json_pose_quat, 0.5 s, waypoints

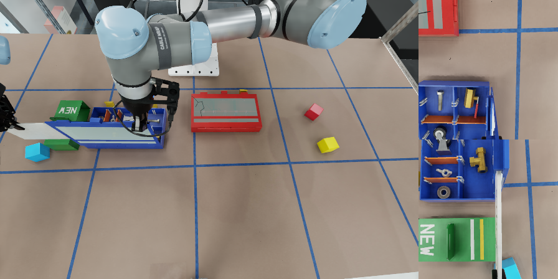R 503 -554 189, -3 6 -100, 100 -3 -3, 5. L 520 -158 216, -1 -18 -98, 100 -4 0, 14. Camera 803 7 704, -41 7 -91, 5 100 5
{"right": {"position": [0.503, -0.554, 0.189], "rotation": [0.031, -0.718, -0.696, -0.010], "gripper": 0.005}, "left": {"position": [0.520, -0.158, 0.216], "rotation": [0.059, 0.718, 0.691, -0.065], "gripper": 0.014}}

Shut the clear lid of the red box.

{"right": {"position": [0.504, -0.517, 0.194], "rotation": [0.019, -0.718, -0.696, 0.003], "gripper": 0.000}, "left": {"gripper": 0.000}}
